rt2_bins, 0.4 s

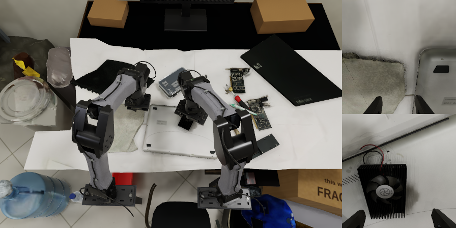R 320 -99 61, -5 -2 -100, -42 -91 4, 85. L 363 128 54, -2 0 -100, -8 -100 0, 44. Camera -41 -26 899, 41 2 -91, 3 -100 -1

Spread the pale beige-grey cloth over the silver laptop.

0 128 128 128 129 129 128 20 128 128 128 128 128 128 135
